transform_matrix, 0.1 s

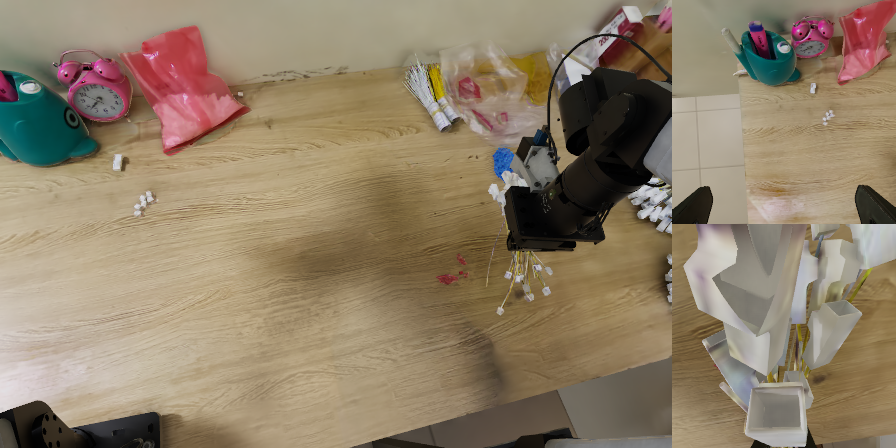R 282 -270 92, -1 0 -100, 4 -100 0, 13. L 261 359 310, 45 10 -89, 22 -97 0, 92. Camera 56 10 565, 44 -7 -90, 5 -99 10
right matrix: 0.999 0.037 -0.012 0.282 0.037 -0.999 0.001 -0.270 -0.012 -0.001 -1.000 0.092; gripper: 0.013
left matrix: 0.865 0.224 0.449 0.261 0.199 -0.975 0.102 0.359 0.461 0.001 -0.887 0.310; gripper: 0.092

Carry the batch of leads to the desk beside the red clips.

right matrix: 0.996 0.088 -0.021 0.279 0.088 -0.996 0.002 -0.311 -0.021 -0.003 -1.000 0.089; gripper: 0.007
left matrix: 0.864 0.224 0.450 0.262 0.199 -0.975 0.103 0.359 0.462 0.001 -0.887 0.310
